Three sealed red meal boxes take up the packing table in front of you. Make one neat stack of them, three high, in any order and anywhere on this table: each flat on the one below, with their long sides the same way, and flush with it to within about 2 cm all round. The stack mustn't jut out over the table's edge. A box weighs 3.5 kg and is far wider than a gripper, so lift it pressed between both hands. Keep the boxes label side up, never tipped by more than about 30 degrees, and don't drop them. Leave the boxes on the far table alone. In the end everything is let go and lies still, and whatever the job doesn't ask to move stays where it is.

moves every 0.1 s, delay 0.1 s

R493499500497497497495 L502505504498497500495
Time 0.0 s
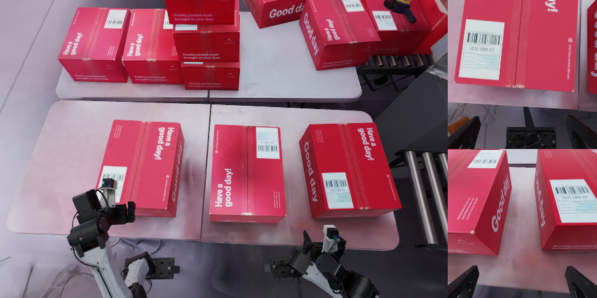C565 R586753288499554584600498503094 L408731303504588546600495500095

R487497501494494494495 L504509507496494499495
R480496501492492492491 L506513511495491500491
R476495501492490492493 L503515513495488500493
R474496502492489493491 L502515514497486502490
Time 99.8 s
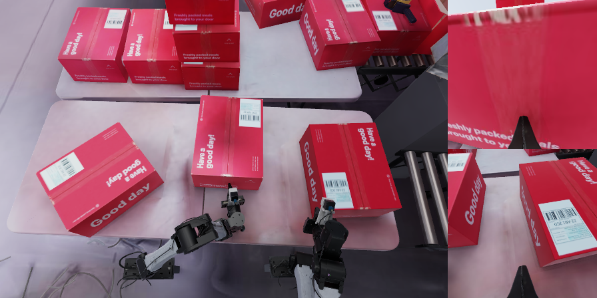C565 R585742307517556581598495483000 L505791338488504599599506512000

L490490503502497495500
L493488505503498495500
L495485506503499495500
L495483509504499494500
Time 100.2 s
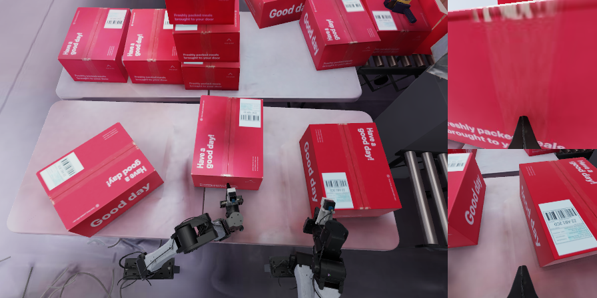C565 R585742307517556581598495483000 L504791339487504599599505513000

L494481511504499494500
L493479514504498494500
L493479517504498494500
L493479519504498494500
L493479522504498494500
L492479525504498494500
L492479527505498494500
L492479530505498494500
L492478533505498494500
L491478536505498494500
L491478538505498494500
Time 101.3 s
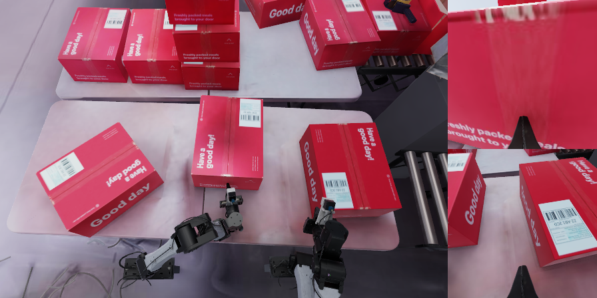C565 R585742307517556581598495483000 L504791339487503599599505512000

L491478539505498493500
L492478539505498493500
L492478538505498493500
L492478538505498493500
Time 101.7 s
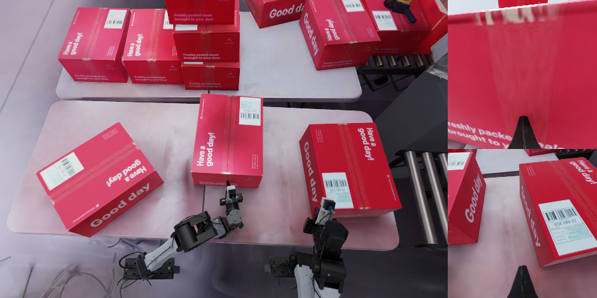C565 R585742307517556581598495483000 L503791341486504599599505514000

L492478538505498493500
L492478538505498493500
L492478538506498493500
L492478538506499493500
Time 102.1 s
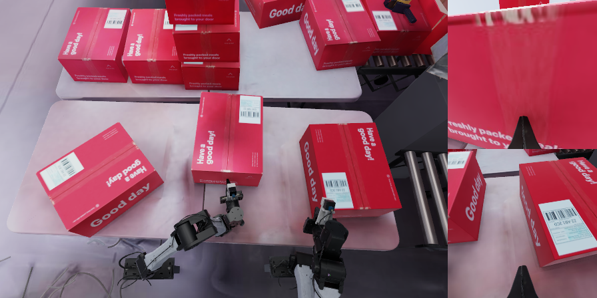C565 R585742307517556581598495483000 L503791344485504599599505515000

L492478539506499493500
L492478539505499493500
L492478540505499494500
L492478538505499494500
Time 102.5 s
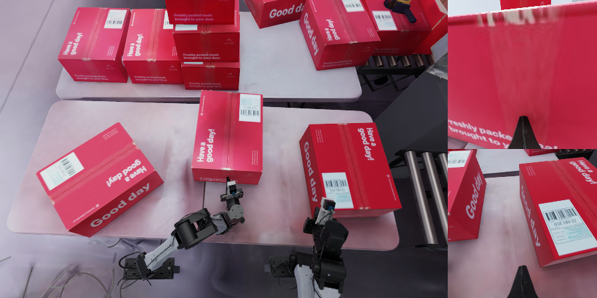C565 R585742307517556581598495483000 L504791346484503599599505516000

L491478538506500493500
L491479538505500493500
L491479537505500494500
L500500500500500500500
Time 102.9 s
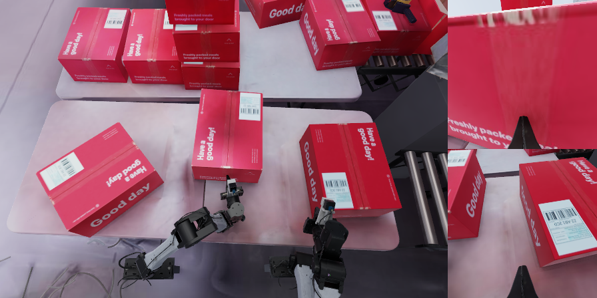C565 R585742307517556581598495483000 L503791348483503598598505517000

L500500500
L499500500
hold
hold
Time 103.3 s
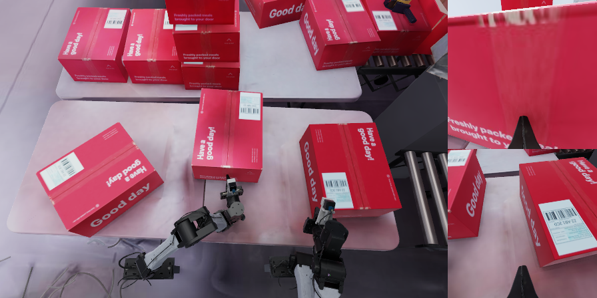C565 R585742307517556581598495483000 L503791348483503598598505517000

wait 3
L498498501
L497496501500499499500
L506496499500501499500
L513496498500503499500
L516496497500503500500
L520496497500504500500
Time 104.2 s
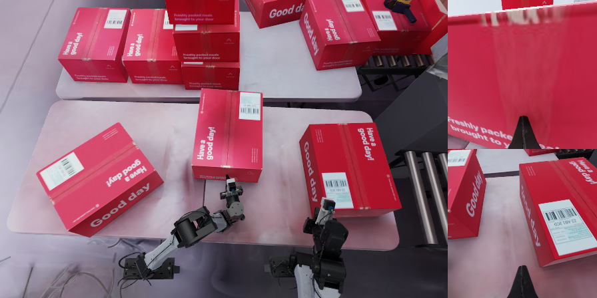C565 R585742307517556581598495483000 L503791348482503598598504517000

L523496497500505500500
L524496498501506499500
L525498497501506500500
L525499497500507500500
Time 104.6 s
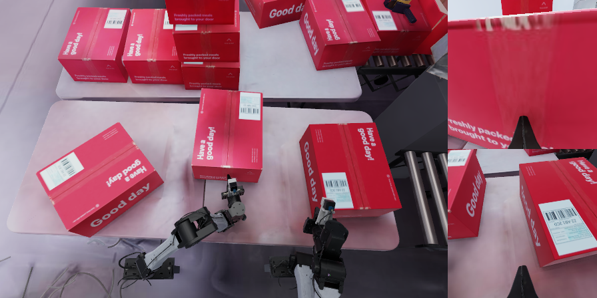C565 R585742307517556581598495483000 L505790348482503598598504518000

L526500497500507500500
L525499496500507501500
L522500496500507501500
L519501497500506501500
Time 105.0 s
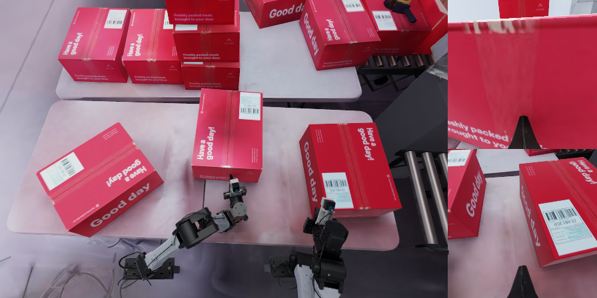C565 R585742307517556581598495483000 L508790348484503599599502515000

L516502497499505502500
L515502497499505502500
L515502497499505502500
L515502497499505502500
L515502497499504502500
L515502497499505502500
L513502497499504501500
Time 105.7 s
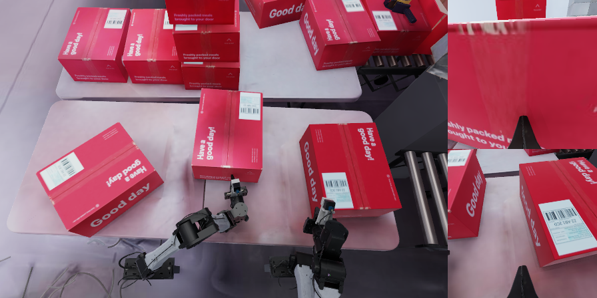C565 R585742307517556581598495483000 L509789348486503599599502514000

L510503497499503501500
L509503497
L508502497
L508502497
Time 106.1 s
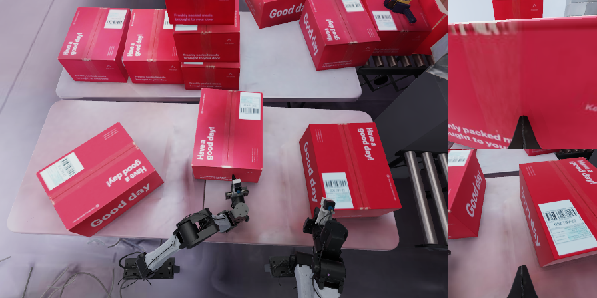C565 R585742307517556581598495483000 L510789348488503599599503512000

L508502497
L508502497
L508502497
L508502497
L507502497
L504502498
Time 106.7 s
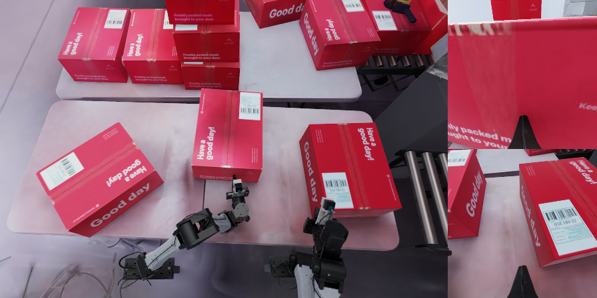C565 R585742307517556581598495483000 L511789348489503599599503511000

L501502499
hold
hold
hold
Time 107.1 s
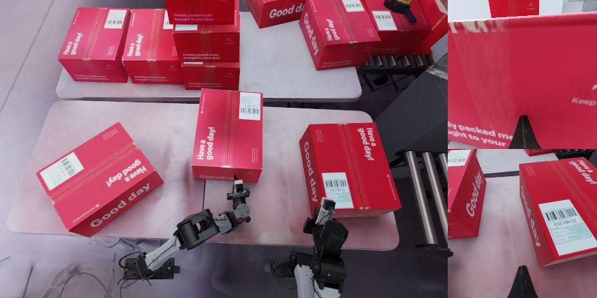C565 R585742307517556581598495483000 L512790347490503599599504510000

L498498500501499500500
L497496501501499499500
L495494503502498498500
L494491504502498497500
L493489505503498497500
L493488505503498496500
L492486506504498496500
L490485507504497496500
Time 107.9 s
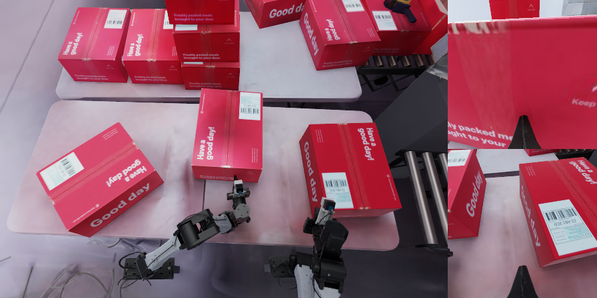C565 R585742307517556581598495483000 L512789347490503599599502510000

L491486508503497496500
L493488509503497497500
L496489509503497498500
L496489512503497498500
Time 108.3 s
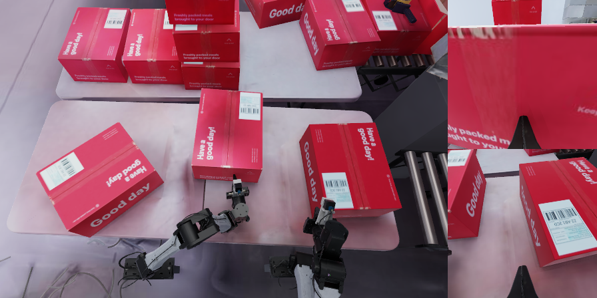C565 R585742307517556581598495483000 L511789348488502599599501512000

L495488515503497498500
L495488517503498498500
L495488520503498498500
L495488523503499498500
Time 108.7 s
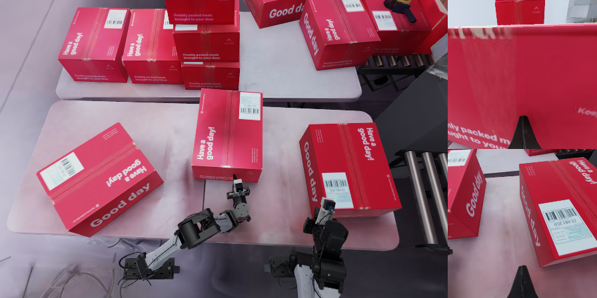C565 R585742307517556581598495483000 L511789348485501599599501515000

L495488526503500498500
L496488529503500498500
L496488532503501498500
L496488534503502499500
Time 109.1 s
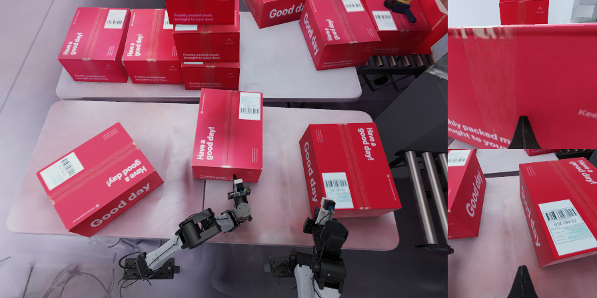C565 R585742307517556581598495483000 L511789348481501598598501519000

L495488536503503499500
L494487539503503499500
L494488541503503500500
L493487543503503500500
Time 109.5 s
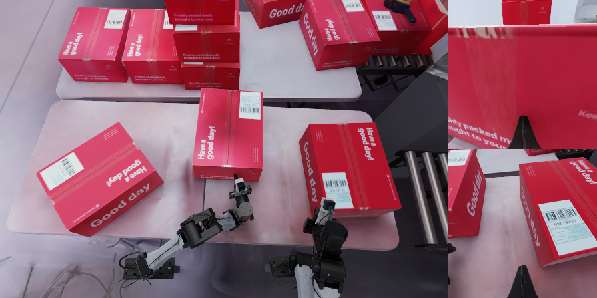C565 R585742307517556581598495483000 L512789349479501598598500521000

L492487544503503500500
L490487544503503500500
L489487545503503500500
L488487545503503500500
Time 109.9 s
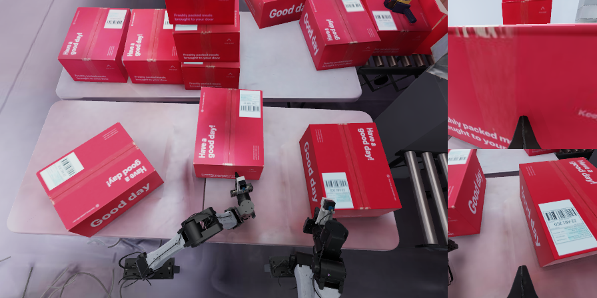C565 R585742307517556581598495483000 L514789351478501598598500522000

L487487543503503500500
L486487544503504500500
L484487544503504500500
L483487546503504500500
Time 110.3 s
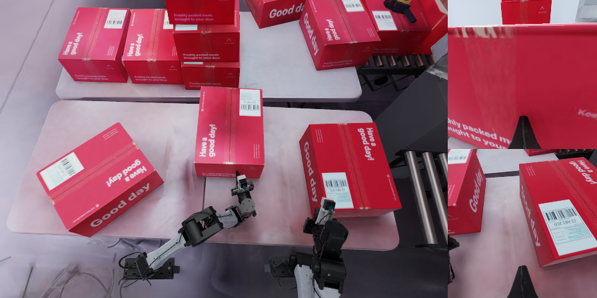C565 R585742307517556581598495483000 L514789352478501598598501522000

L500500500500500500500
L500500500
L498500501
L497500502
L497499502
L497499502
L497499502
L497500502
L497499502
L497499502
L497500502
L497499502
L497499502
L497499502
L497500502
L497499502
L497500502
L497499502
L497500502
L497500502
L497499502
L497500502
L497500502
L497499502
L497500502
L497500502
L497499502
L497500502
L497500502
L491498508
L485496514501499499500
L483495517
L482494519
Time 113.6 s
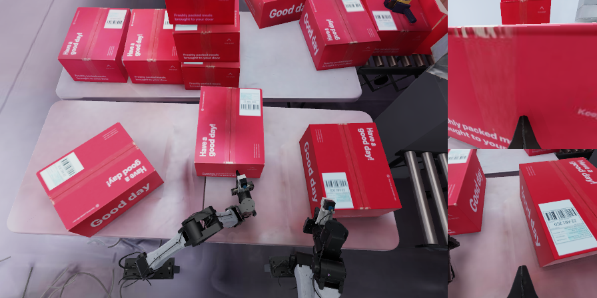C565 R585742307517556581598495483000 L515789353478501598598501522000

L480493521502499500500
L478491524
L476490526
L474489529502499501500
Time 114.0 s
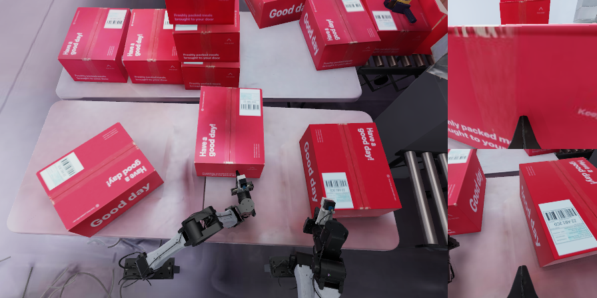C565 R585742307517556581598495483000 L514789353479500598598500521000

L473487531502499501500
L471486533503498501500
L471486536502497501500
L471486539502497501500
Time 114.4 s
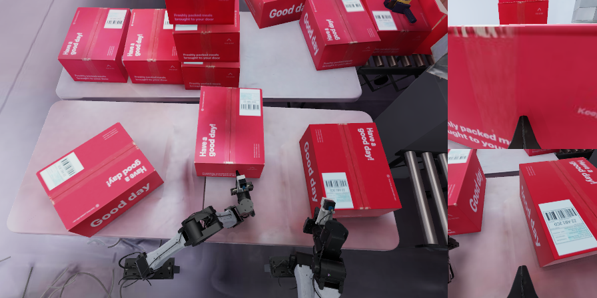C565 R585742307517556581598495483000 L514789353481500598598500519000

L470486542502496501500
L470485545502496501500
L470485545502496501500
L470485547503496500500
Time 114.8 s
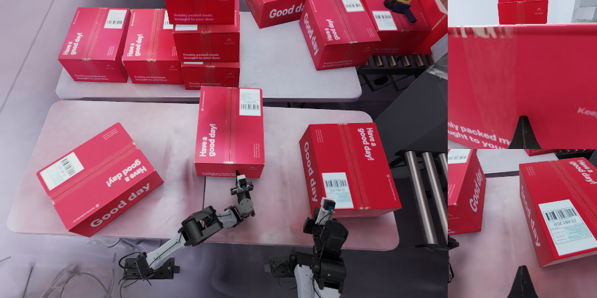C565 R585742307517556581598495483000 L514789353481500598598501519000

L470485548503495500500
L470485546503495499500
L469485544503495499500
L469485541503496499500
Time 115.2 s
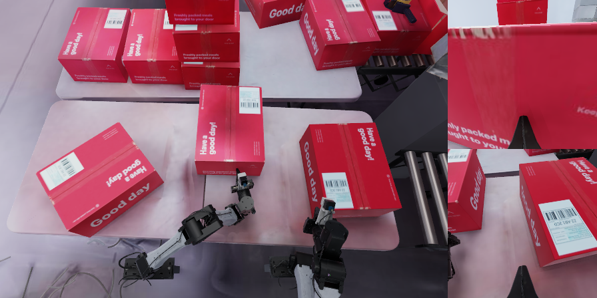C565 R585742307517556581598495483000 L515789356480500598598502520000

L469485539503496498500
L469486539503496498500
L469486539503496498500
L469485539503496499500
L469485539503496499500
L469486539503496499500
L473488532503497499500
L478490525502498499500
L481492518501498500500
L485495511501499500500
L487496504500500501500
L490498496500501501500
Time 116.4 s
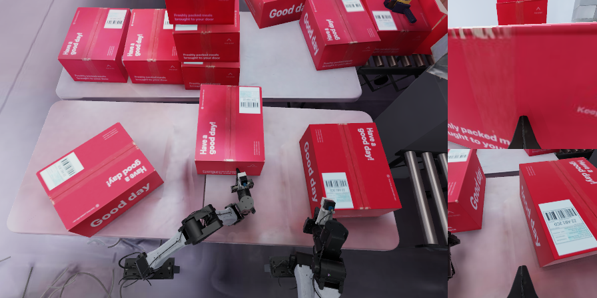C565 R585742307517556581598495483000 L515789356481500598598502519000

L491497489499502502500
L497490482500503500500
L505477479503505497500
L511464478505506494500
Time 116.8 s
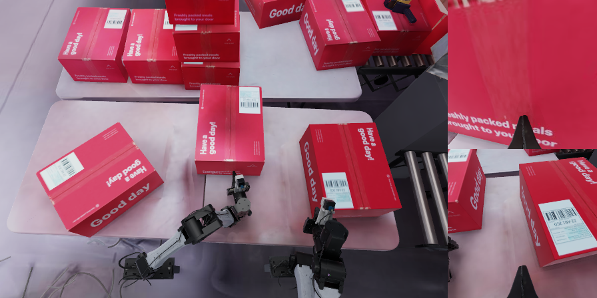C565 R585742307517556581598495483000 L511795353482502598598510518000

L518450480507507492516
L519443484507507492516
L522434488507508493528
L523430491508508494517
